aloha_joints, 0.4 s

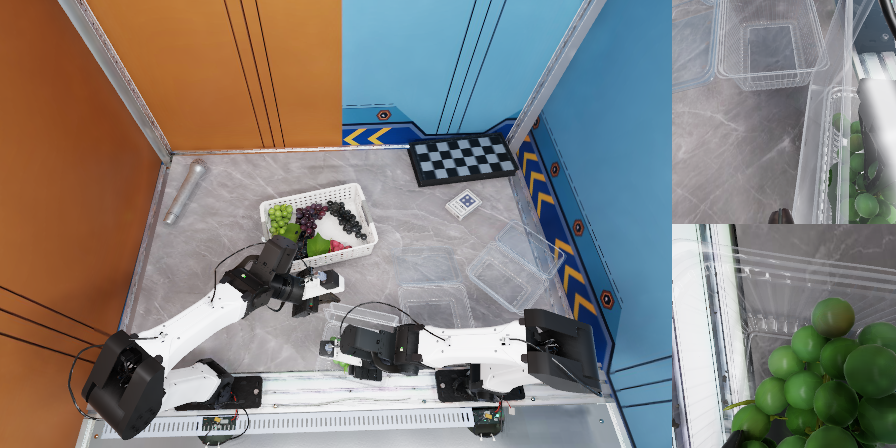R joints 78 80 38 -21 0 -5, 63 -10 42, 10 42 -90, 99 -12 5, 44. L joints -37 73 41 -20 44 41, 175 28 147, -6 -82 -56, -100 7 1, 0. Camera -107 22 976, 50 0 -86, -3 -100 -1
[-0.645, 1.276, 0.724, -0.351, 0.767, 0.712, 0.00, 1.358, 1.392, 0.663, -0.366, -0.001, -0.092, 0.44]

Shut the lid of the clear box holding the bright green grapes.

[-0.386, 1.389, 0.848, -0.615, 0.896, 1.043, 0.00, 1.232, 1.621, 0.847, -0.347, -0.103, -0.277, 0.39]
